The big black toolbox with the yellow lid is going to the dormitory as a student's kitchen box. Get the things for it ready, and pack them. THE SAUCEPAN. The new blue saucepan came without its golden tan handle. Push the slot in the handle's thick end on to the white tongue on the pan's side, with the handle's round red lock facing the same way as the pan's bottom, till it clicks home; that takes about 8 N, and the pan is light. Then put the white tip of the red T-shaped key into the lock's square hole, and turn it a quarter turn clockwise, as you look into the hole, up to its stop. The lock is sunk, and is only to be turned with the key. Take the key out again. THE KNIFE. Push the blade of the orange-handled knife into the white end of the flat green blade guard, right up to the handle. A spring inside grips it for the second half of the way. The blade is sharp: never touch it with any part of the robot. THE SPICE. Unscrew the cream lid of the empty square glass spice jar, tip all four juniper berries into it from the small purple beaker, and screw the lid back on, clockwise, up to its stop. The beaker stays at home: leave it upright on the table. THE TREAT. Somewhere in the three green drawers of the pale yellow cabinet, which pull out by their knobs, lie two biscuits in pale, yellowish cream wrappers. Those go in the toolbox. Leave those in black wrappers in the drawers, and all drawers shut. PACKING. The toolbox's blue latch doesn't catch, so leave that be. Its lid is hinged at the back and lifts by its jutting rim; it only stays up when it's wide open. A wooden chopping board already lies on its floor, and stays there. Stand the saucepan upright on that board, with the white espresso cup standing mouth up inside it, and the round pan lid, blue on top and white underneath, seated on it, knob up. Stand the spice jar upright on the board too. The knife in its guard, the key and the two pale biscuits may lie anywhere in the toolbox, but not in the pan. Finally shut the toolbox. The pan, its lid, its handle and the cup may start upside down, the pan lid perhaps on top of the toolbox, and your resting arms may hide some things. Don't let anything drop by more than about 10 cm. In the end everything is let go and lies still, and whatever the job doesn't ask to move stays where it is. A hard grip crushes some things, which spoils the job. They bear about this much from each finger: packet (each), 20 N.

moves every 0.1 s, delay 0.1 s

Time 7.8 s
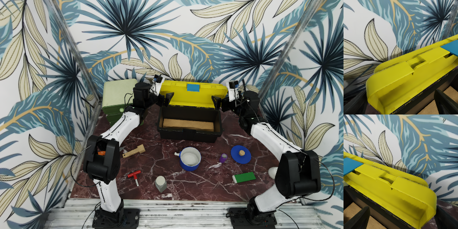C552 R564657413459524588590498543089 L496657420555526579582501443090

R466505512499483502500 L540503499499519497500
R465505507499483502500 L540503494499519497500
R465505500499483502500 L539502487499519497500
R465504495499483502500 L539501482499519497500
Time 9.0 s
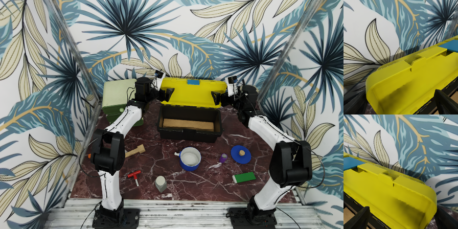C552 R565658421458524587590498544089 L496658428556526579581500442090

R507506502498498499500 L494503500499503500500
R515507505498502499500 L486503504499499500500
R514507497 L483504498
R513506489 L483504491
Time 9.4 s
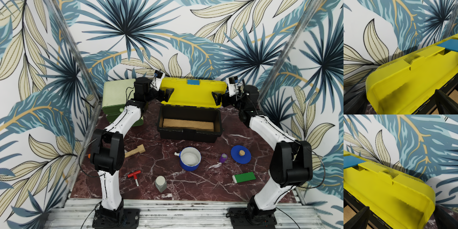C552 R567658421457524587589498545089 L496658427558526577580500440090

R509505480 L480504484
R506499476 L480495480
R505492478 L482484481504499499500
R505493482 L484479484506499499500
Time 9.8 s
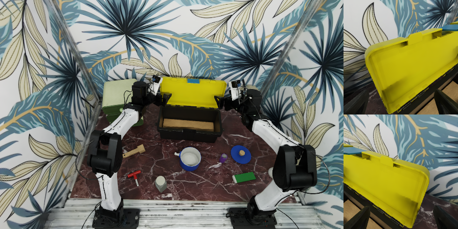C552 R569661415458527587590499544089 L492664423558531576580498440090

R504497487 L487482489506499499500
R504499490 L488488491504499499500
R504499491 L488491492503499500500
R504498490 L487492491503499500500
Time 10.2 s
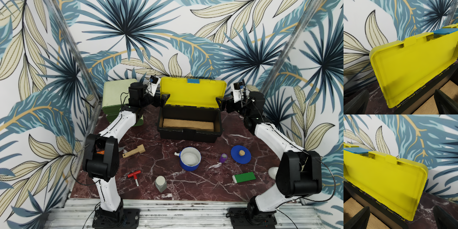C552 R570660411458526587590499544089 L491661419558529576580499440090

R504498489 L486490490503499500500
R504498489 L487489490504499499500
R503499492 L489489492504499499500
R503498495 L490489495504499499500
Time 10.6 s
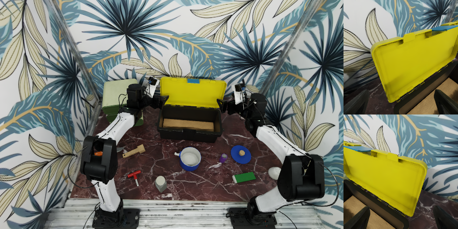C552 R571659409458526587590499544089 L489662417558529576580499439090

R502499497 L491490497503499499500
R502499498 L491490498503498499500
R502500498 L491490498503498499500
R502499498 L492490498503498499500
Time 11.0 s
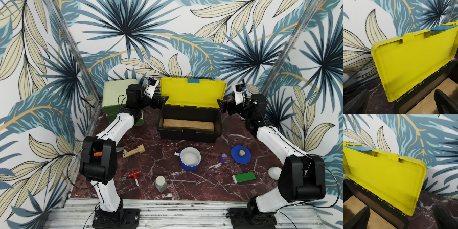C552 R571659408458526587590499544089 L489661417559529576579499439090

R502499498 L493491498503498499500
L496493499
L498498500
hold
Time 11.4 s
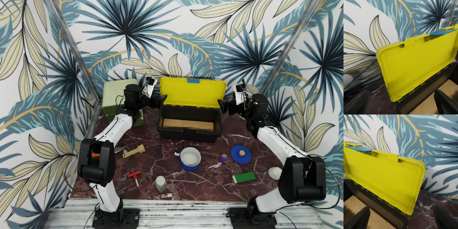C552 R572659408458526587590498544089 L487658416558526577580500440090

L499503501
L499503501
L499503501
L499503501
L499503501
L500502501
L500502501
L500502501
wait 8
L494500497497498501460
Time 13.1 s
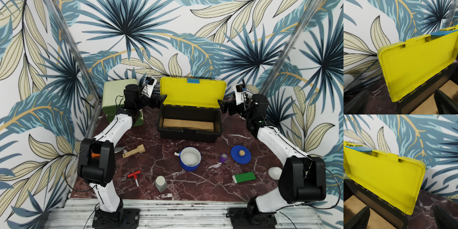C552 R572659408457526587590498544089 L487658416557526578580500441090

L488498495495495501460
L478497490492490502476
L469491486490486503495
L461488481489482503500
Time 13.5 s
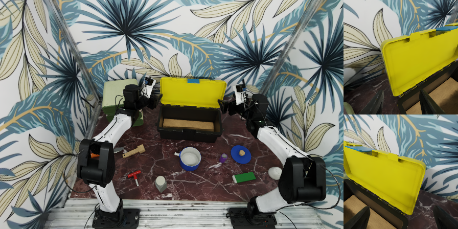C552 R572659408457526587590498544089 L484660415553531579583498445047

L457492478487480503500
L456501478485479503500
L455509478483479504500
L455515478481479504500
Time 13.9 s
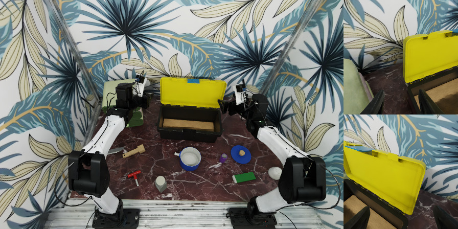C552 R572659408457526587590498544089 L472656410537540584592496461046

L454515477481478504500
L454513476483478504500
L454508476485478504500
L454506476486478504500
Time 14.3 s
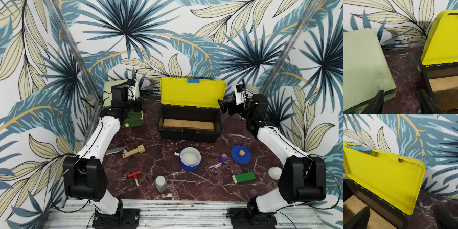C552 R572659408457526587590498544089 L459663404518557580598494483046

L457506477487479504500
L468503481490484503500
L473503483492487503500
L477501485494489502500
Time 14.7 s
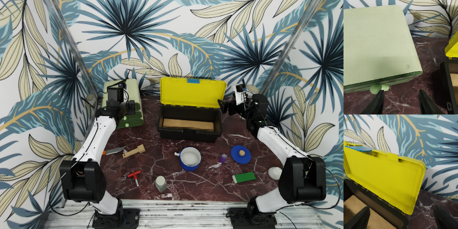C552 R572659408457526587590498544089 L447668399501568574600497502046

L478499487495490502500
L480498488496491502500
L486496490497493502500
L488495491498494502500
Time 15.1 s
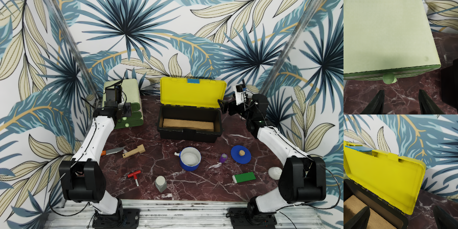C552 R572659408457526587590498544089 L442671396493572569599499511046

L490495492498495501500
L489495493498495501500
L489496493498495501500
L489496493498495502500
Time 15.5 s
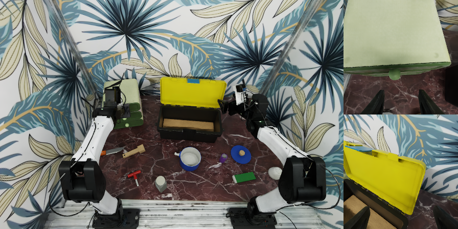C552 R572659408457526587590498544089 L439672395490574566599500515046

L491496494499496501500
L493495495499497501500
L495495496
L496494496
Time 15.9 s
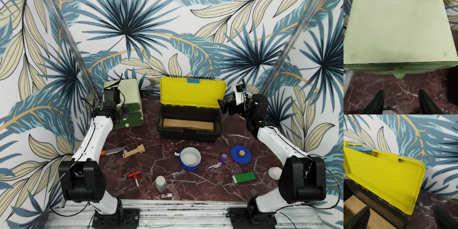C552 R572659408457526587590498544089 L438672394488575565598501518046

L497494497
L497494497
L497493497
L497493498
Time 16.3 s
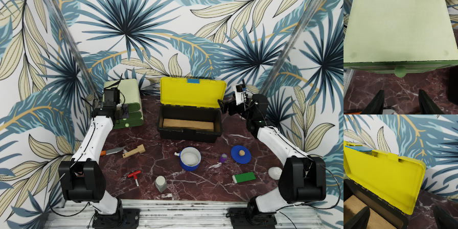C552 R572659408457526587590498544089 L437673393487575564598501519046

L498494499
L499495499
L500497499
L500497499
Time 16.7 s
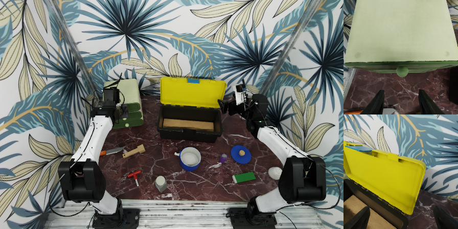C552 R572659408457526587590498544089 L437672393486576564598501519046

L500498500
hold
hold
hold
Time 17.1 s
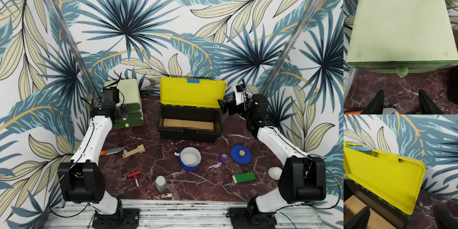C552 R572659408457526587590498544089 L437671393486575565598501519046

hold
L500505505
L499510510
L499519518
L498527525501501500500
L499533527
L499532525
L500527519
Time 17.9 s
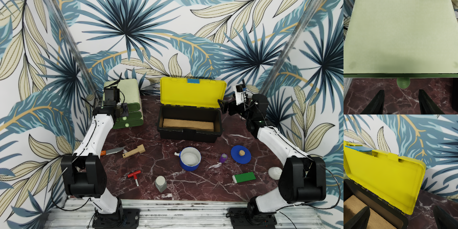C552 R572659408457526587590498544089 L435675399485574566598501520046

L501524514
L502520509
L503518506
L503518504498502500500
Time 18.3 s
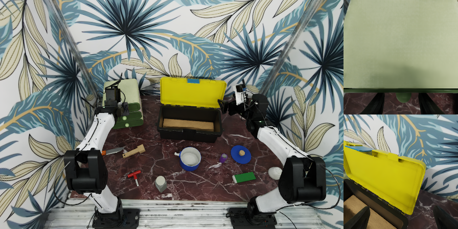C552 R572659408457526587590498544089 L435677402485573567598501521046

L503518503497502500500
L503516503497502500495
L502510502499502500495
L501503502500501500493
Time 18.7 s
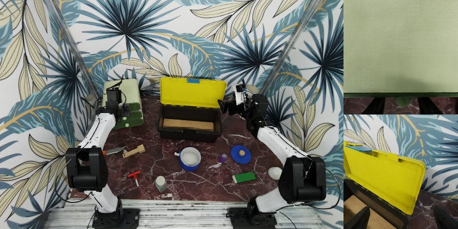C552 R572659408457526587590498544089 L435681402486575565598501520043

L501499501501501500493
L501498501501501500493
L500497501501500500493
L500498501501500500493
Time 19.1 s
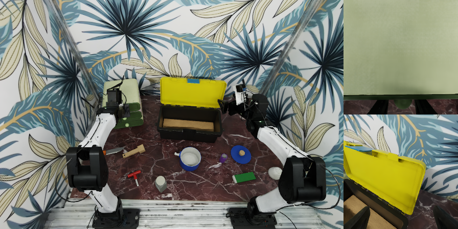C552 R572659408457526587590498544089 L435682402486575565598501520033

L500498501501500500493
L500498501501500500493
L500498501501500500493
L500498501501500500493
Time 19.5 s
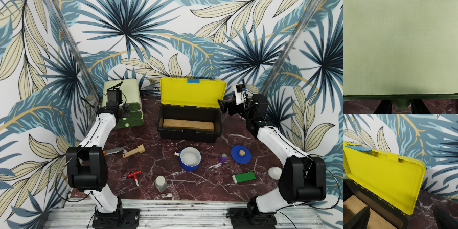C552 R572659408457526587590498544089 L435682403487575565598501519024

L500498500500500500493
L500498500500500500495
L500498500500500500495
L501499493500500500507
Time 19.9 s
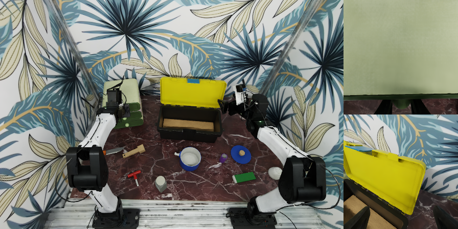C552 R572659408457526587590498544089 L435682403487575565598501519023

L502499485
L505500471
L507501457
L508501449
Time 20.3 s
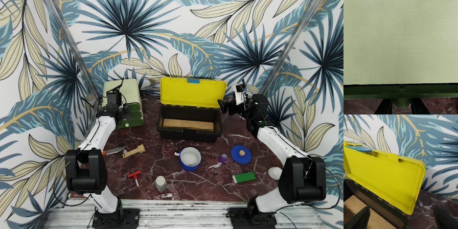C552 R572659408457526587590498544089 L436682399487573567598500519023

L507501447
L505501460
L505501459
L506501459
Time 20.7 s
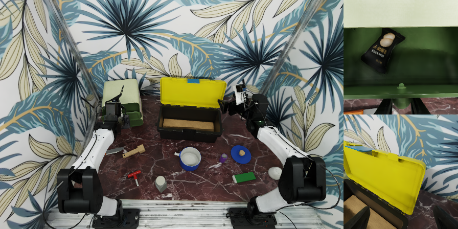C552 R572659408457526587590498544089 L438683386488573567598500518023

L505501461498498501500
L505501463497498501500
L504501468497498501500
L503501469497498501500
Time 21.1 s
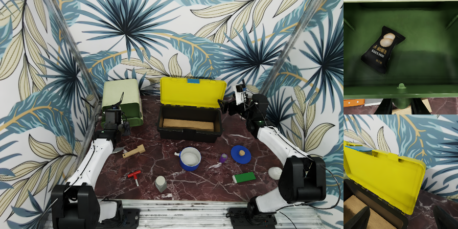C552 R572659408457526587590498544089 L440683377487573567598500518023

L503501472498498501500
L502500476
L501500480
L501500482
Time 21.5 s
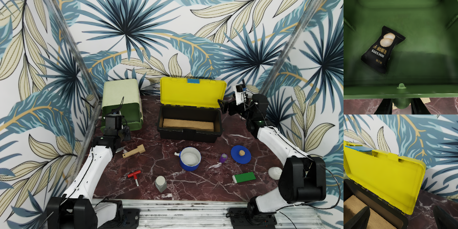C552 R572659408457526587590498544089 L441683371487573567598500518023

L501500482
L501500482
L501500482
L501500483
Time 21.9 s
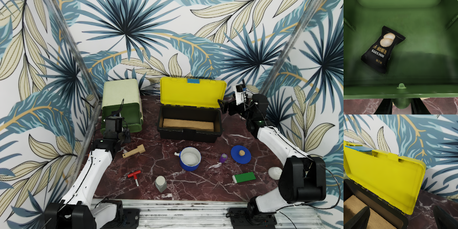C552 R572659408457526587590498544089 L442683368487573567598500518023

L500500486
L499500489
L499500491
L499500491
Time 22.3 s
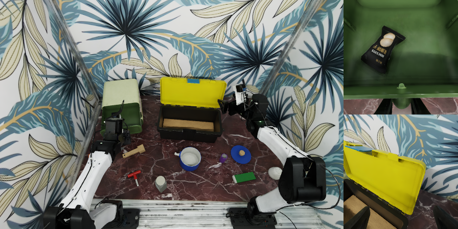C552 R572659408457526587590498544089 L442683366487573567598501518023

L499500491
L499500492
L498500494
L498500497
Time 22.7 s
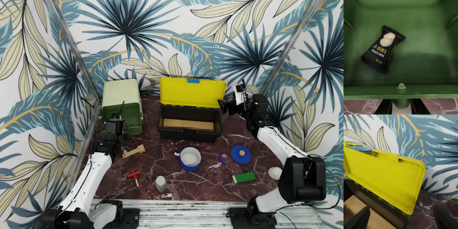C552 R572659408457526587590498544089 L442683365487574566598501519023

L498500499
L497500500
L497499501
L498499501
L498500500
L498500500
L498500501
L498499500
L498500500
L498500500
L498500501
hold
L499500501500500500523
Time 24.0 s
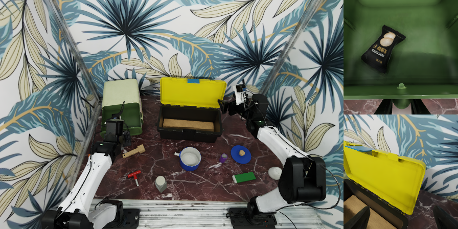C552 R572659408457526587590498544089 L442683364487574565598501519023

L500500501500500500523
L503500501500502498513
L506500501499503497500
L506500501499503497500
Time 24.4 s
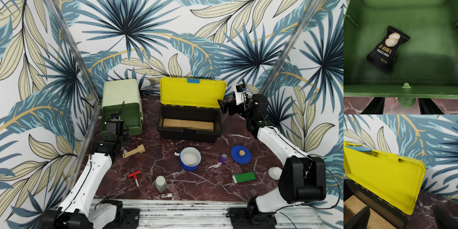C552 R572659408457526587590498544089 L441683364483574565598504521045

L506500501499503497500
L506496495499503497500
L505492490
L504491478
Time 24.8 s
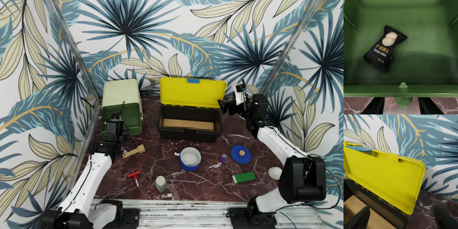C552 R572659408457526587590498544089 L442683364485574565598502520045

L503491469
L503500474
L503514482496500500500
L501525502493500500500
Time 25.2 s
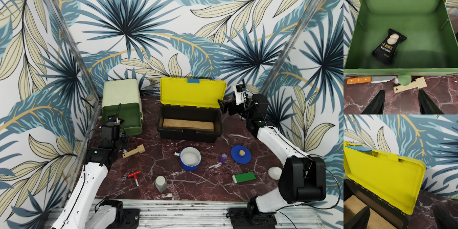C552 R572659408457526587590498544089 L442677358487571569598500519045

L500525517493499501500
L498516531496499500500
L496504538
L494492545504500500500
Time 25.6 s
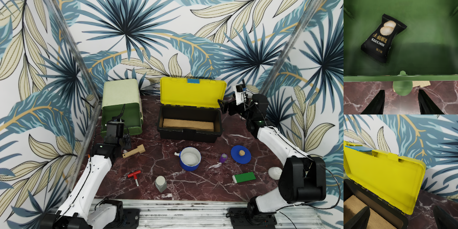C552 R572659408457526587590498544089 L442685362486577562598502519045

L494488549505501500500
L497490537505502500500
L497490539505502500500
L496490541505502500500
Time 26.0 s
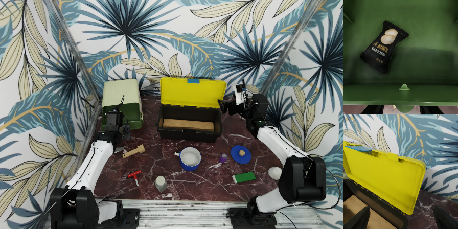C552 R572659408457526587590498544089 L440685373486577562598502521045

L497491536504502500500
L496492539504501500500
L495492541504502500500
L495493536503501501500
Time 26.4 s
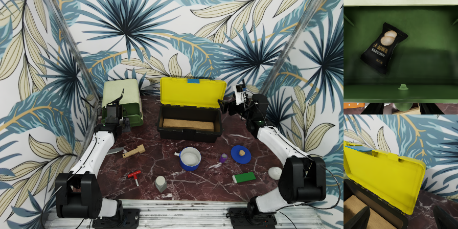C552 R572659408457526587590498544089 L438684383486576563598502520045

L495495537503501501500
L496495537
L495496539
L494497536
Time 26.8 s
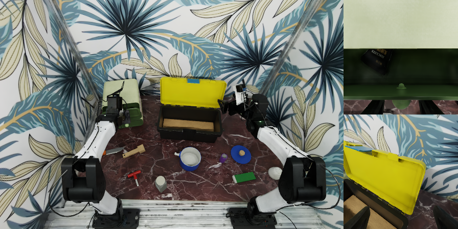C552 R572659408457526587590498544089 L437683395486575564598502520045

L495499526
L497499520
L498500512
L499501507
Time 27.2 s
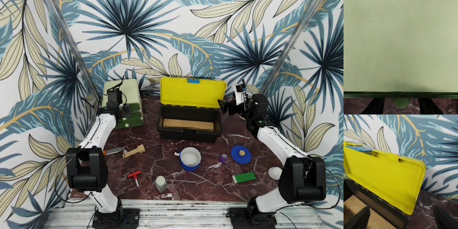C552 R572659408457526587590498544089 L435682402485575565598501520045

L499502506
L498501506
L499501506
L499501506
L499496501
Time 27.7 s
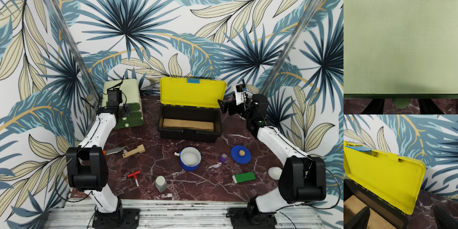C552 R572659408457526587590498544089 L435682402486575565598502520045

L500491495
L502483485
L503476476503500500500
L504479471508500501500
L506490467511500502500
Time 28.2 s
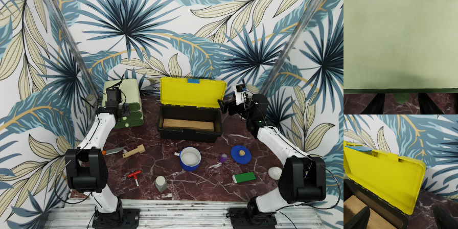C552 R572659408457526587590498544089 L435678401486573567598501519045

L506512474515500503500
L503524484520500504500
L504527492526500505500
L504518498529500505500
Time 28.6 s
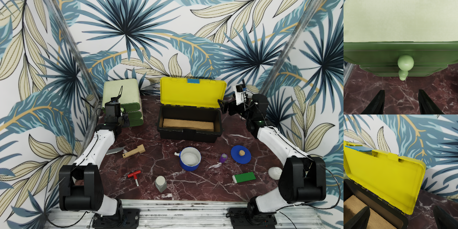C552 R572659408457526587590498544089 L436686391485566574598501520045

L504498504528500505500
L503486507528500504500
L503485506525500504500
L503496501520500503500
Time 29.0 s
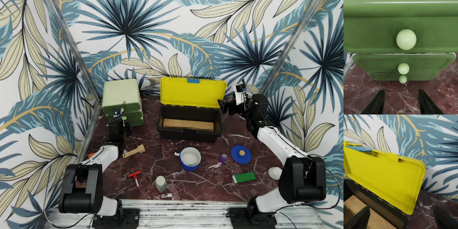C552 R572659408457526587590498544089 L436692390483548586598500520045

L504503498515500503500
L504502498512500502500
L504500497511500502500
L503501496511500502500
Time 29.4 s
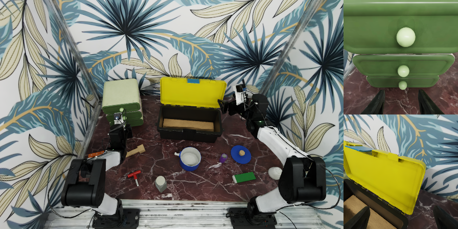C552 R572659408457526587590498544089 L436694390482536592598500519045

L504505494509500502500
L504507493508500502500
L504503494507500502500
L503500494505500502500
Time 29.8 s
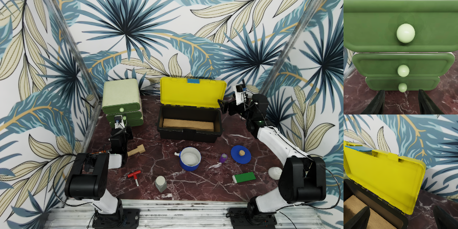C552 R572659408457526587590498544089 L436696390482528594598499519045

L503499494503500501500
L504500494
L504504493
L504506493
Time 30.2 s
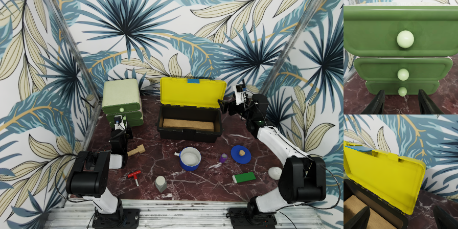C552 R572659408457526587590498544089 L436695390481524595598499519045

L503505494
L501502496
hold
hold
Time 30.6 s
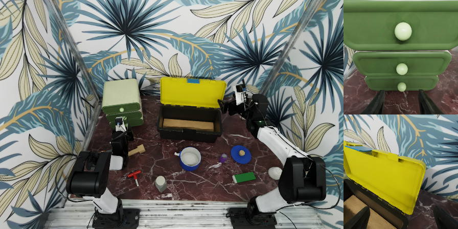C552 R572659408457526587590498544089 L437697389481525595598500519045

L500497500
L500497500
L500497500
L500497500
hold
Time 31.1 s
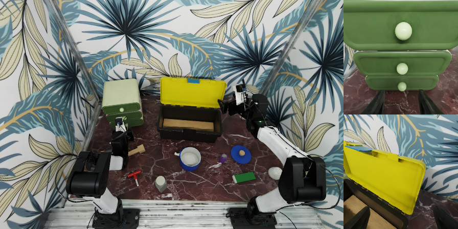C552 R572659408457526587590498544089 L437696388481525595598500520045

hold
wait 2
L500502507
L499504514
L497506526
